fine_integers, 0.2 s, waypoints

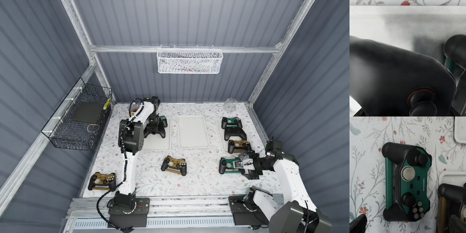R 170 -293 104, 30 36 -88, 95 0 32, 94. L 441 208 68, 0 1 -100, 100 0 0, 75. Camera -118 78 867, 64 -1 -77, -2 -100 0
16964,-29312,10443,-20675,-22032,-7550,9377,44141,20777,6812,-22255,-22164,-102,7453

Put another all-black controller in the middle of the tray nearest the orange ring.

16965,-29299,10461,-20672,-22034,-7567,9518,44502,20348,7491,-22390,-22108,-30,3267
